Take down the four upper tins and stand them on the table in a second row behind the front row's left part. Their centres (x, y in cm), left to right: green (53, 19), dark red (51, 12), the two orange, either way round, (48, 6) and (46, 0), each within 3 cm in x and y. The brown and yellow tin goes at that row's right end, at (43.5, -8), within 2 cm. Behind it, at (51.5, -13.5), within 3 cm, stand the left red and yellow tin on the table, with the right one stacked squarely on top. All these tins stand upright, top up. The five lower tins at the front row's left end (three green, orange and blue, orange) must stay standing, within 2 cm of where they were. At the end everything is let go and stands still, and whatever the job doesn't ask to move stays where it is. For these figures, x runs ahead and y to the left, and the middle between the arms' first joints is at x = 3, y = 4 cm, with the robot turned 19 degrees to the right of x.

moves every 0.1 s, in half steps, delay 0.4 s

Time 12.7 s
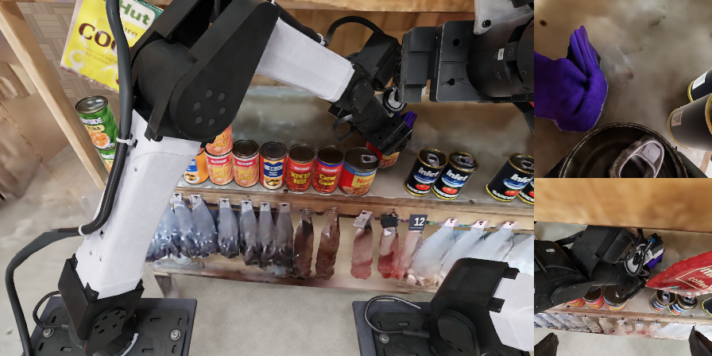C547 R548546330503556583600495499092 L563606374562571533547500412069

L491496546500486502490
L496496537500492502490
L495488533
L494486527504496499490
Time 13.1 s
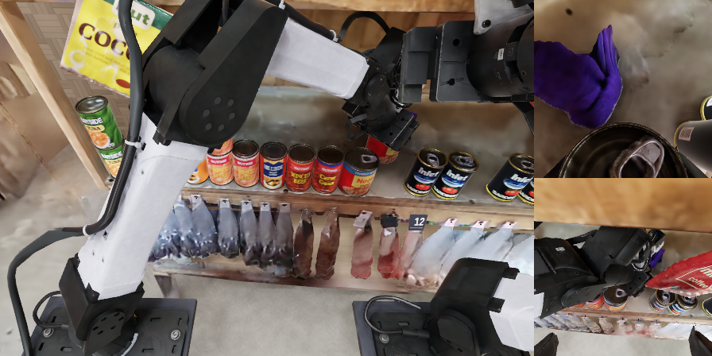C547 R548546330503556583600495499092 L563606376552575542563499423069

L495482523506496497490
L495480521506496497490
L495484521506498497490
L495488519506498497490
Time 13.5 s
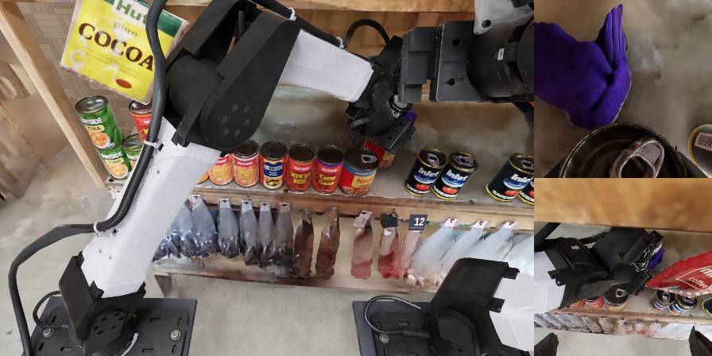C547 R548546330503556583600495499092 L563611378548578540565499424069

L495490519506498497490
L494496515
L492496513
L490496512
